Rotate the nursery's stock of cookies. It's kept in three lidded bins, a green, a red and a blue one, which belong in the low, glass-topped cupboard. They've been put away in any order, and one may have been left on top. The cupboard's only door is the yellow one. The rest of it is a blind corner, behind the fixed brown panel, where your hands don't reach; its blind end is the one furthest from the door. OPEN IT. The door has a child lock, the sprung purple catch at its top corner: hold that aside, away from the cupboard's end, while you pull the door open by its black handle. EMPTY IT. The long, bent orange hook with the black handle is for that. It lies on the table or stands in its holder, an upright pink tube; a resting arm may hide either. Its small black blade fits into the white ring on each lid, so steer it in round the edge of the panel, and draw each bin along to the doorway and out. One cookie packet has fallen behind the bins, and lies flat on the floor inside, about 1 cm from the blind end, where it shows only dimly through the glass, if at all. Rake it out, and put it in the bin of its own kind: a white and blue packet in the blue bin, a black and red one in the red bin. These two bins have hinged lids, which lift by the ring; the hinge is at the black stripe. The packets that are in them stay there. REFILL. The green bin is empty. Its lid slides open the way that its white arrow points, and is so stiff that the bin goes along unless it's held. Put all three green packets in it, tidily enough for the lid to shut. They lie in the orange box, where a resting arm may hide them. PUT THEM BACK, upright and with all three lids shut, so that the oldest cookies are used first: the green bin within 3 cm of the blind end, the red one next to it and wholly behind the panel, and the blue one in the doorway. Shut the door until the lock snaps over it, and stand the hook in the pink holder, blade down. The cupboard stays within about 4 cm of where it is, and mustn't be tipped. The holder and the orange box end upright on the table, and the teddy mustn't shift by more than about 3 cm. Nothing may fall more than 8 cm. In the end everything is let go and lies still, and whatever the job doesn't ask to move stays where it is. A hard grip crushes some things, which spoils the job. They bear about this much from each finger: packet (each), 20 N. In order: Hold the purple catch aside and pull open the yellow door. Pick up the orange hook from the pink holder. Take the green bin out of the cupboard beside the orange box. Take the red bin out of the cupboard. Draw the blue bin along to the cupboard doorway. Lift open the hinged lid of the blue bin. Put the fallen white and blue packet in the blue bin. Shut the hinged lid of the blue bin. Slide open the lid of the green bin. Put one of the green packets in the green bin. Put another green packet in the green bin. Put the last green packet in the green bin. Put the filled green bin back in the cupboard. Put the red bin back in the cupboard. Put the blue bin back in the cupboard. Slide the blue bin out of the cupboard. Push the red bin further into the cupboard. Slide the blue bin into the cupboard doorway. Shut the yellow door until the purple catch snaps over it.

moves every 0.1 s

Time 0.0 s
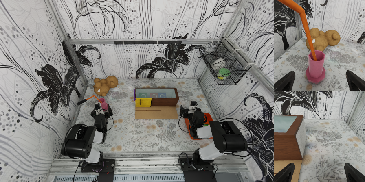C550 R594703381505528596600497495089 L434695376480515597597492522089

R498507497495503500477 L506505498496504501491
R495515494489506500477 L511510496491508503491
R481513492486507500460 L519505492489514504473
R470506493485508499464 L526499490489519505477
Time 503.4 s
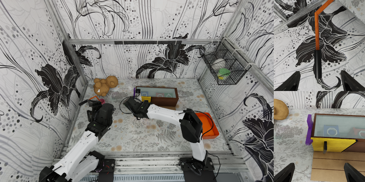C550 R500687381502558582600500498088 L424660355427516567478587456070

L500494498
L500495499
L500498499
hold
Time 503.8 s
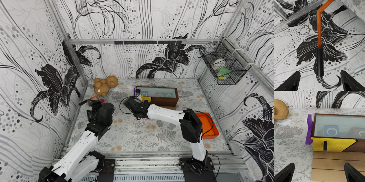C550 R500687381502558582600500498088 L424659354427516567478587456070

hold
hold
hold
hold
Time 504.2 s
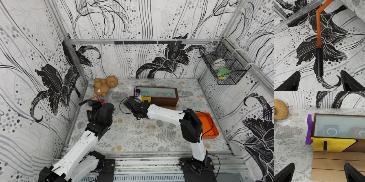C550 R500687381502558582600500498088 L424659354427516566478587456070

hold
hold
hold
hold
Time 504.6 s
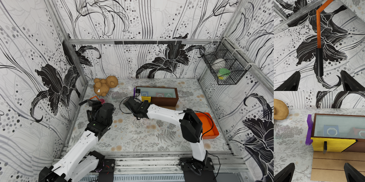C550 R500687381502558582600500498088 L424659354427516566478587456070

hold
hold
hold
hold
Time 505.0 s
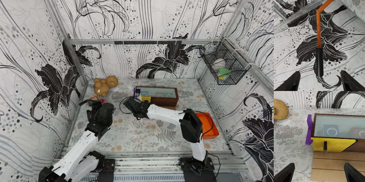C550 R500687381502558582600500498088 L424659354427516566478587456070

hold
hold
hold
hold
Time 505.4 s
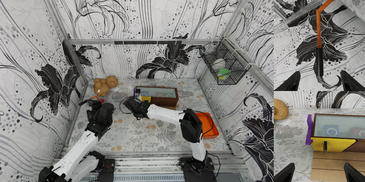C550 R500687381502558582600500498088 L424659354427516566478587456070

done
